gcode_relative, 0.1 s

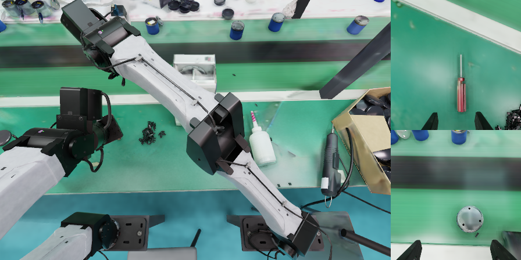R 467 178 152, 70 5 -72, 5 -100 -2, 75. L 271 259 78, 49 25 -83, 45 -89 0, 40. Camera 59 -4 558, 40 0 -92, 0 -100 0

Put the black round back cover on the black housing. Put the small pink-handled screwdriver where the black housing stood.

T1 G91 G1 X0.1 Y0.0 Z-0.7 A-0.2 B0.1 C0.0 S75.6
T2 G91 G1 X0.0 Y0.0 Z0.0 A0.0 B0.0 C0.0 S40.2
